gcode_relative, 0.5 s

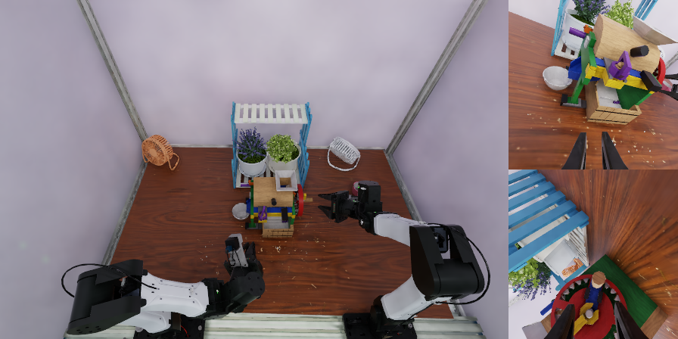R 381 -187 93, 58 64 -50, -65 -2 -76, 39. L 202 72 119, 94 -22 -27, -11 -92 38, 15. Camera -115 58 882, 64 0 -77, 0 -100 0

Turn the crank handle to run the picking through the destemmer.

T1 G91 G1 X0.7 Y-0.2 Z-0.2 A-0.2 B-0.1 C0.0 S39.8
T2 G91 G1 X0.0 Y0.0 Z0.0 A0.0 B0.0 C0.0 S14.7
